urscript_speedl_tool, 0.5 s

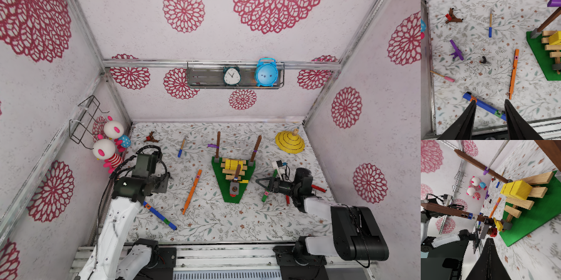R 233 782 375, -92 21 34, 33 88 34, 0. L -193 703 337, 5 87 50, 99 1 -13, 48. Camera 909, 1 79 62, 100 -2 0

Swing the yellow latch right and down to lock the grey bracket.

speedl(in_tool([0.012, -0.004, 0.074, 0.01, 0.03, -0.01]), a=5) # right
rq_move(255) # right
speedl(in_tool([0.000, 0.000, 0.000, 0.00, 0.00, 0.00]), a=5) # left
rq_move(122) # left
